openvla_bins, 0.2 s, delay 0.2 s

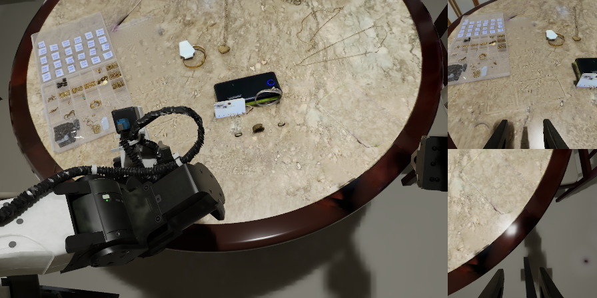R 306 16 465, 12 -5 99, 99 5 -12, 35. L -122 2 518, -16 -54 83, 98 -21 5, 35. Camera 568, -7 -45 -89

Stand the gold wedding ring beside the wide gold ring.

done
